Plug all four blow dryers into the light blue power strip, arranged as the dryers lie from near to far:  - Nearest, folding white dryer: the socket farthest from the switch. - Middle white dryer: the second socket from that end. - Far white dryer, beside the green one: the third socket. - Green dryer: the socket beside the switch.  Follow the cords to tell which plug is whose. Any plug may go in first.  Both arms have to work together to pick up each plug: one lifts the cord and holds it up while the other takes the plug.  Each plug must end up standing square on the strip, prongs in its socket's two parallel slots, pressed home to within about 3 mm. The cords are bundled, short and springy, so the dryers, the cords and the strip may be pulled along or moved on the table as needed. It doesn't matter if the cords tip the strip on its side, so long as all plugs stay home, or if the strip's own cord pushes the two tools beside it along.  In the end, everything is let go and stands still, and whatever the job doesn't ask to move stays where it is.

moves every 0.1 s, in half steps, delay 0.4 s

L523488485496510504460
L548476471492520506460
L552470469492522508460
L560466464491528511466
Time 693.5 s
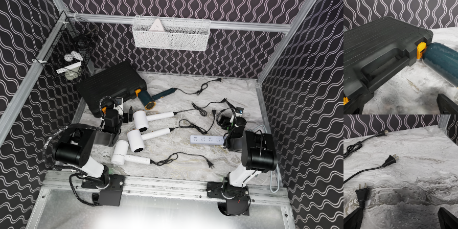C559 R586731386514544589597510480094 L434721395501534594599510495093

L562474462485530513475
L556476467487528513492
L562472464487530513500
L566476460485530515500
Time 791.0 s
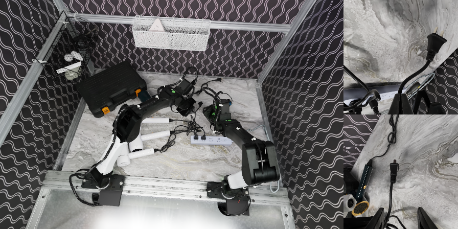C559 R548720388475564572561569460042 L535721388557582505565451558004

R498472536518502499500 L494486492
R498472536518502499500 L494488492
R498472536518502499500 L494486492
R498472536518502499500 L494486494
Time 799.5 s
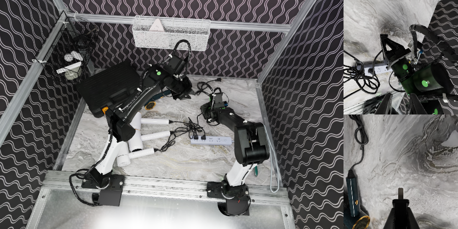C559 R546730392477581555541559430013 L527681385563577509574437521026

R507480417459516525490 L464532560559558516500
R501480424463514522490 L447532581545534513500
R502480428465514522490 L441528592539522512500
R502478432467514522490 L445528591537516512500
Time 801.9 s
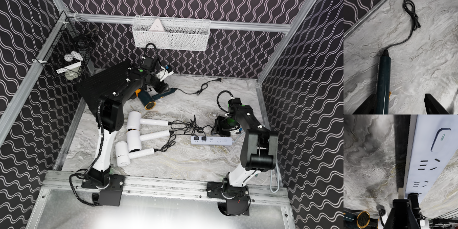C559 R555729359459591507498506400013 L495713422554577533556496418062

R492492468491500509490 L489558521502502506500
R492492468491500509490 L489558521502502506500
R492492468491500509490 L489558521500502506500
R492492468491500509490 L489556519500502506500
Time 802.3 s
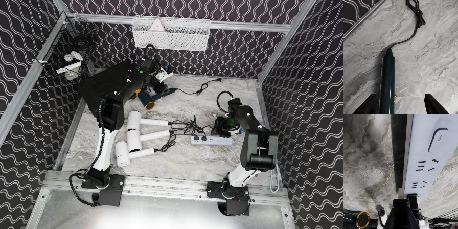C559 R555730358459591506497506400013 L493717424554577534555498417062

R492492468491500509490 L491550517498502506500
R494494470492500506490 L493544514
R495494476494500504490 L495540512
R497496486 L495536512
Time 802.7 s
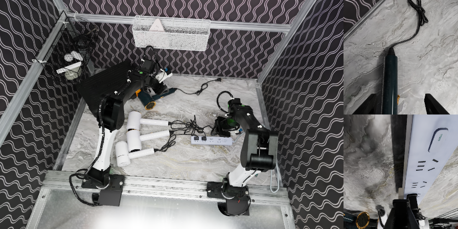C559 R555730358459591506497505400013 L493719426554577535555499416062

R498498492 L495534512
R498498494 L495534512
R498498494 L495534512
R498498494 L495534512
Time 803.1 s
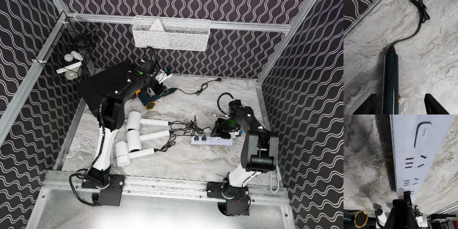C559 R555729355457590503496502400013 L492721426554577534554499416062

R498498494 L495534512
R498498494 L495534512
R498498496 L495534512
L495530512
L497520512
L497516512
L497516512
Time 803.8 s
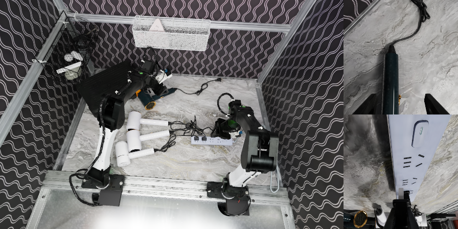C559 R555729354456590503496502400013 L492722426553578534554499416062

L497516512
L497516512
L497516512
L497512512
L499506510
L498498508
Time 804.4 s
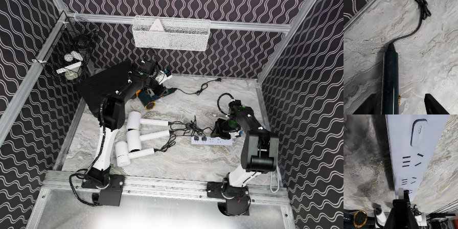C559 R554729354456590503497501400013 L492723426553578533554499416062

L500494506
L500494506
L500494504
L500494504
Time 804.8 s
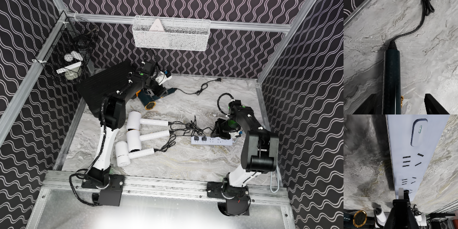C559 R554729354456590503497501400013 L492726427552579533554499416062

L500494504
L500496504
L500496504
L500496504
L500496504
L500496504
L500496504
L500496504
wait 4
R497506490498500500490
R493514480496500500490
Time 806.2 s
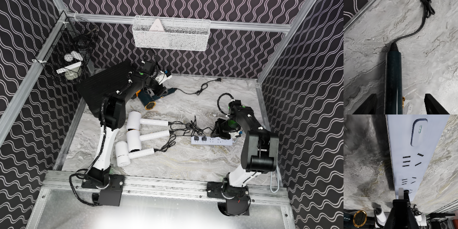C559 R554729354456590503497501400013 L492725427552578534554500416062

R493524482
R496530492
R498530504
R498530508
R502530508500502496490
R506534506496502494490
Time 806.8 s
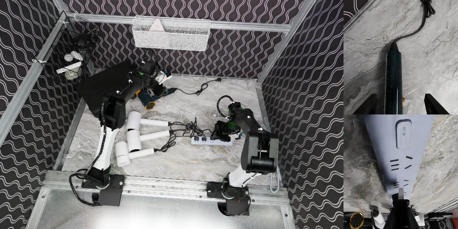C559 R554730351455590500497499400013 L492725427552578534554500416062

R507532510486502495490
R507532516476500495490
R507528522470500494490
R507526518468500494490
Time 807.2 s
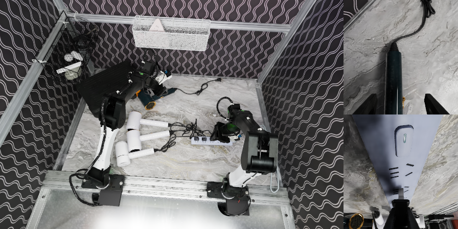C559 R554733351455589502497500400013 L492725427552578534554500416062

R506522504476500493490
R505518490484500493490
R503512490490500495490
R503514490490500495490
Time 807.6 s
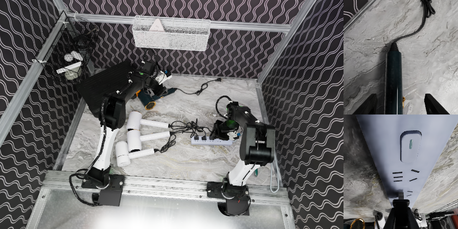C559 R554735354454589494496491400013 L492725427552578534554500416062

R503514490490500495490
R503514490492500494490
R515514489492500494490
R529514490492500494490
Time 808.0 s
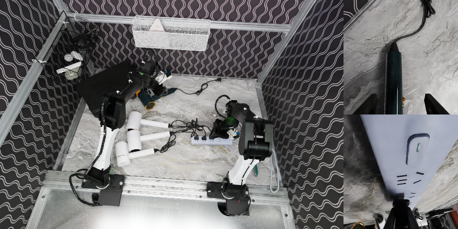C559 R554736355454588489496486401013 L492725427552578534554500416062

R529512490492500494490
R525514490490500495490
R500514496492498492490
R476516501492498492490
R480516503494498492490
R489514509494500494490
R499514514496502496490
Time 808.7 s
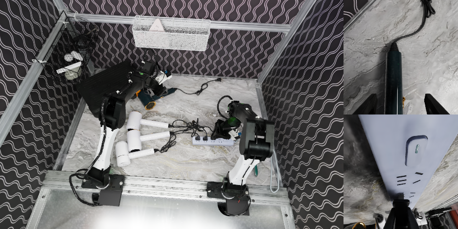C559 R556735354454588489496485401013 L492725427552578534554500416062

R513514517
R525514521
R525514521
R517514519
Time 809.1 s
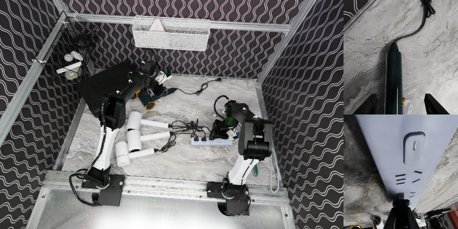C559 R554736354455588486497483401013 L492725427552578534554500416062

R505514516
R500516508508498494490
R502516504514500493490
R502516500518500493490
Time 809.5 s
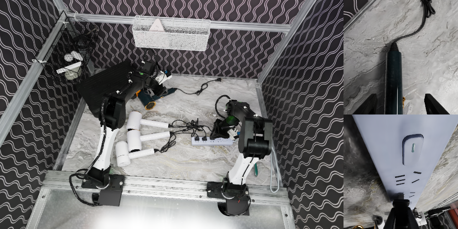C559 R555736355455588485496482402013 L492725427552578534554500416062

R504516496522500493490
R504518492524500493490
R504516492518500495490
R504516496510500495490
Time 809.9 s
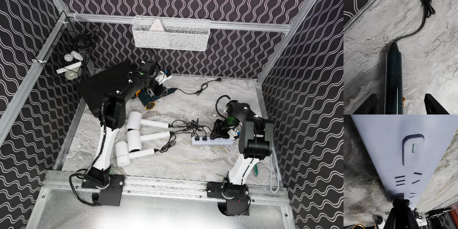C559 R555736354455588489496485401013 L492725427552578534554500416062

R504518500
R504518500
R504516500
R504516500
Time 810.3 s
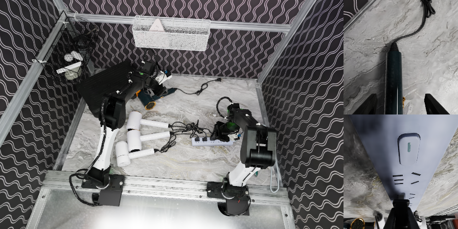C559 R555736353456590500496498400013 L492725427552578534554500416062

R504516500
R504516500
R504516500
R504516500
R504514500
R504514498
R504514498
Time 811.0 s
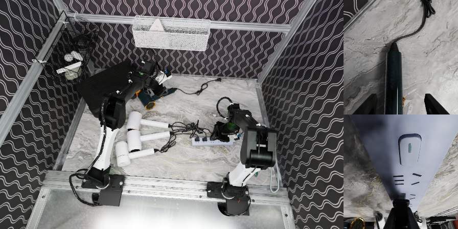C559 R555736353456590500496499400013 L492725427552578534554500416062

R504514498
R504514498
R504514498
R504514498
R504514498
R504514498
R509524487496494492490
R515534477493486490490
R520542473491486489490
R524550470489488485490
R524548470485492483490
R526552466483492481490
R526552468483494481490
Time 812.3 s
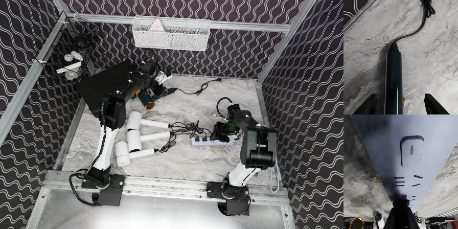C559 R555737353456590501498500400013 L492725427552578534554500416062

R526552468483494481490
R519540475487494487490
R511528483492494492490
R504518492496494494490
R498506500500496498490
R498508500
R500508500
R500508500
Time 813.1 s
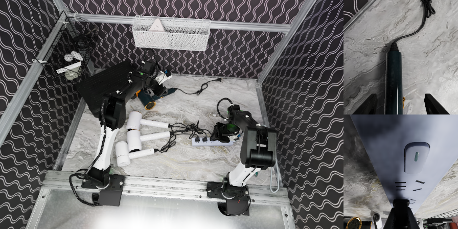C559 R555737353455589501500501400013 L492725427552578534554500416062

R500508500
R500508500
R500508500
R500508500
R500508500
R500508500
R500508500
R500508500
R500508500
R500508500
R500506500498498498518 L507518514500498500500
R500502500500498500518 L514538529
R500502500500498500515 L518556537500496500500
L518568531
R508488504 L517564517
R516476503 L519552513
R524462505 L521542511
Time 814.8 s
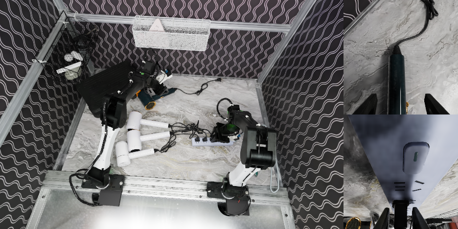C559 R555737352455589500501501400030 L493727431553578535554501416062

R528450506 L521540511
R533440508 L520528507
R534436502 L518516503
R534438498 L516502499
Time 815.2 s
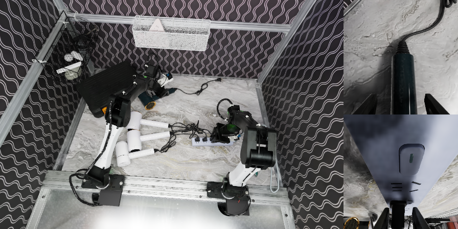C559 R555737352455589500502500400030 L494738434551579534555500416062

R530442494 L514494499
R522454493 L512496499
R518464493 L512496497
R536454494498502496513 L512496497
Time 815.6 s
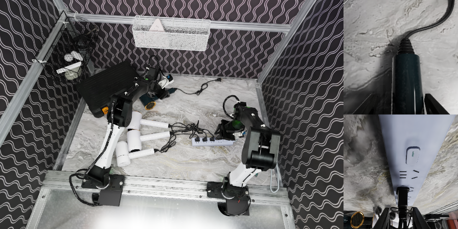C559 R560730354454589501501502400030 L494743435551579534555501417062

R556440499500504496513 L512498495
R562436500500504496507 L512498495
R562438494500502496500 L512498495
R551448487496500498500 L512498495
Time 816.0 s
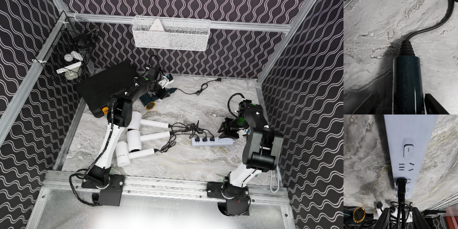C559 R563725353454589500501501400033 L495743436551578535555501417062

R547454485494500498500 L512498495
R537466486492500498500 L512498495
R531472486492500498500 L512498495
R525476488492500498500 L512498495
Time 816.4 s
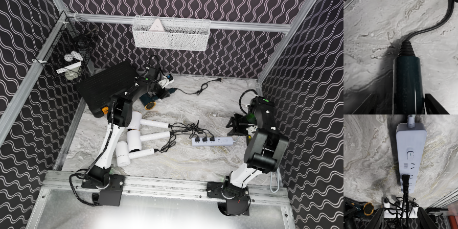C559 R573717355455589505497505400042 L495743436551578535555501417062

R525478490492500498500 L510498495
R524480493494500498500 L508498498
R522484493494500498500
R520486493494500498500
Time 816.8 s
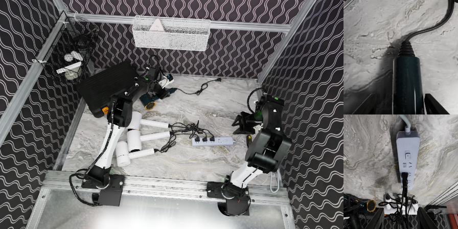C559 R578711354455589506496505400042 L495743435551578535555501417062

R520484495494500498500 L498500502500498500462
R520484495494500498500 L498500502500498500462
R518486495494500498500 L498500502500500500480
R514490493494500498500 L498500502500500500492
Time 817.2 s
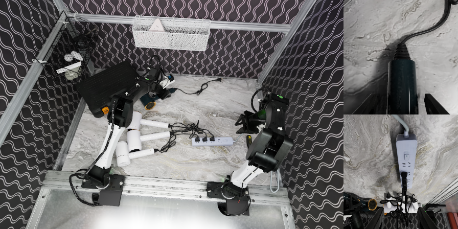C559 R581709354455589506495504400042 L496743435552578535555500417062

R510494493494500498500 L498500502502500500492
R508496494 L498500502500500500492
R508496496
R508496496
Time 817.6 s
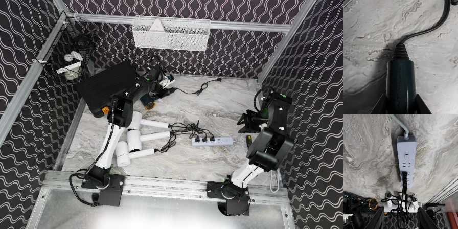C559 R583707354455589506495504400042 L496743435551578535556500417033

R508496496
R508496496
R508496498
R506498498
hold
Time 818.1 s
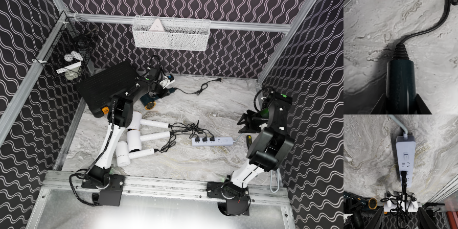C559 R583707354454589505495504400042 L496743435551578535556500417033

hold
hold
L513496477502516500490
L525494456502532500490
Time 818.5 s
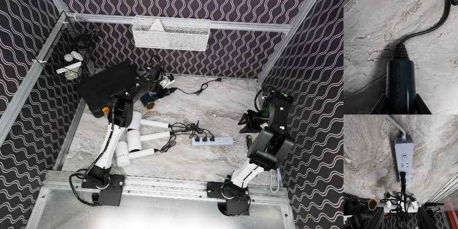C559 R584707354455589504495502400042 L496743435551578535556500417033

L530494438500546500490
L531492424500554500490
L523492420500558500490
L515492419498560500490
L503492420498562502490
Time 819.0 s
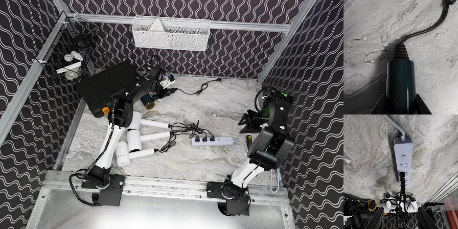C559 R584707353455589504495501400042 L498743434553578532551501414033

L495492420498562502490
L491492424498562500490
L489496423496562498490
L485498421494562498490
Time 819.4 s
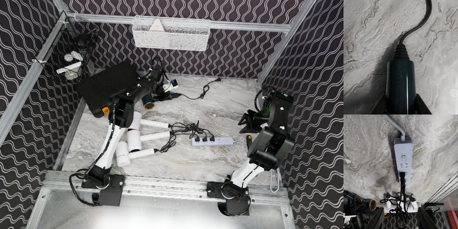C559 R584707353455589504495501400042 L501743425560577519529501404033

L481496423496562496490
L484496441498548496490
L481494445498542494490
L481494449498538494490
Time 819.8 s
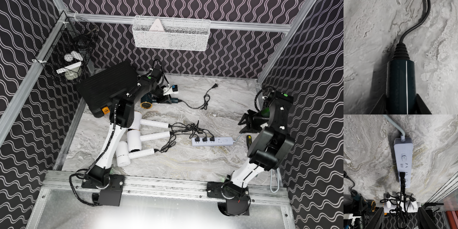C559 R584707353455589504495501400042 L500742416562579502502501400033

L481494453496534494490
L485492459494528494490
L486494463494524494490
L486494463492522494490
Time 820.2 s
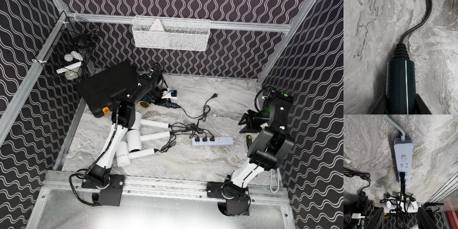C559 R584707353455589504495501400042 L499742409560579489480501402033

L484496463492522496490
L484496465492520496490
L484498467492518496490
L484498467492516496490
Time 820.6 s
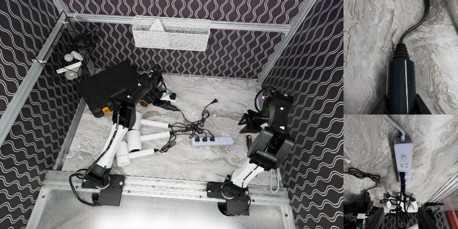C559 R584707353455589504495501400042 L497742406559579482468503405033

L488498475492512496490
L489498479492508496490
L491498481492506496490
L491498483490504497490
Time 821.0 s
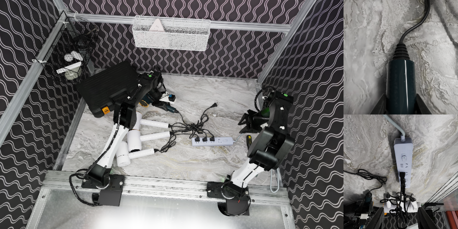C559 R584707353455589504495501400042 L496742404557579478460503408033

L491498483490504497490
L491498483492504496490
L491498483492504496490
L491498483492504496490
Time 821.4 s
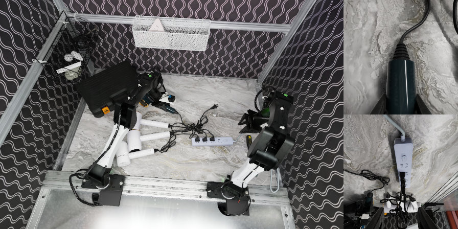C559 R584707353455589504495501400042 L496742403557579477458503409033

L491494483492502496490
L491494483492502496490
L491494483492502498490
L493494484492502498490
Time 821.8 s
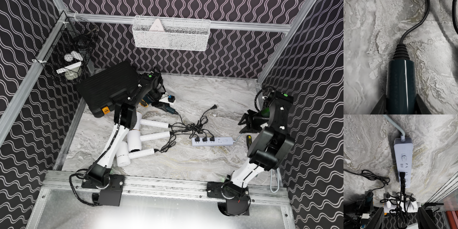C559 R584707353455589504495501400042 L496743403557579476458503409033

L491494483490502499490
L491494485492502498523
L493494486492502496523
L493494484492502498516
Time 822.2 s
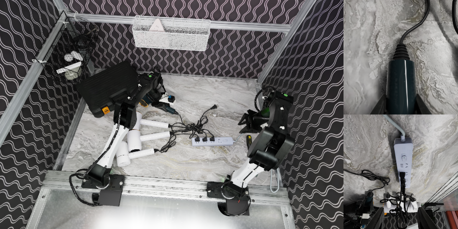C559 R584707353455589504495501400042 L496743403557579476458503409033

L491494485490502499500
L491496483490500499500
L489498481488500499500
L489476477490496497500
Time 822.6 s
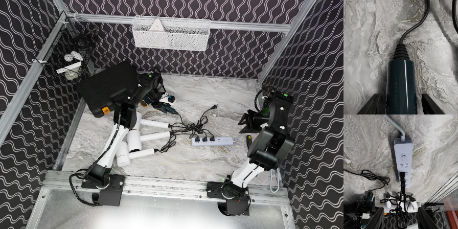C559 R584707353455589504495501400042 L496743403557579476457504410055

L493432484500490492500
L493404486505486488500
L500376500515482483500
L524370503513470485500
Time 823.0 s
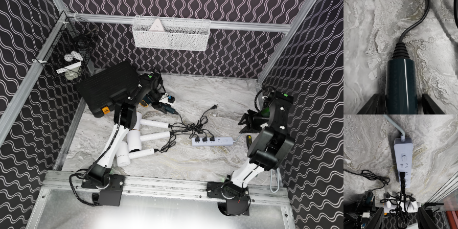C559 R584707353455589504495501400042 L496744403557579476457504410055

L544380497505460488500
L559400486495454490500
L569414480492452494500
L571428478490448497473
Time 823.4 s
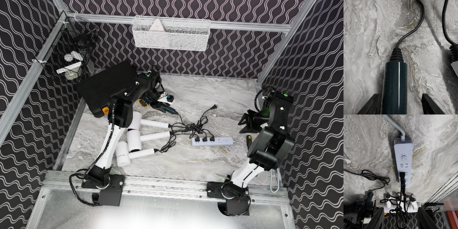C559 R584707353455589504495501400042 L495736401560578482462508408055

L567432482490442499473
L561444486492438498485
L560454492492436498500
L560466494494436498500
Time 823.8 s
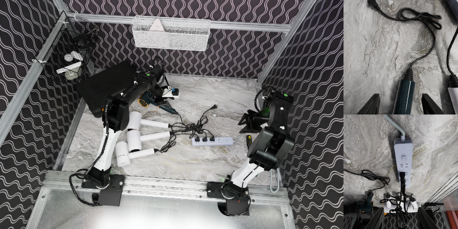C559 R584707353455589504495501400042 L504722400565576496481511402049

L560472496494436498500
L558476494496436498500
L556474495496434496500
L554476497498434496500
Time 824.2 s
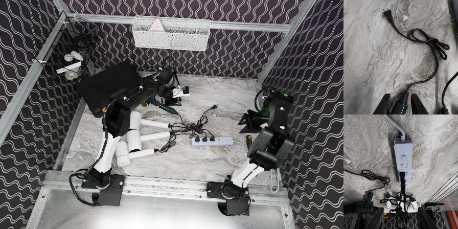C559 R584707353455589504495501400042 L516717397563577509506507400029

L552482499498434498500
L552500501498434498500
L555520507498434498500
L544554505494438500500
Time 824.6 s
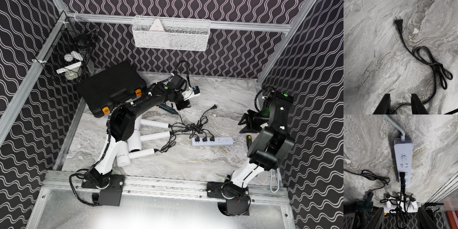C559 R584707353455589504495501400042 L528717394558578524532505405029

L532570506492444502500
L520562507494452502500
L511536509498462500500
L507520510500468500500
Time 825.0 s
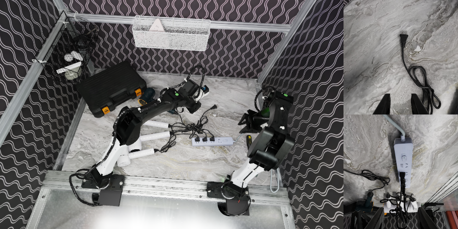C559 R584707353455589504495501400042 L540716392551577538556503417029

L506514508502474500500
L506520504500478502500
L502528498498482504500
L500532496498484506500
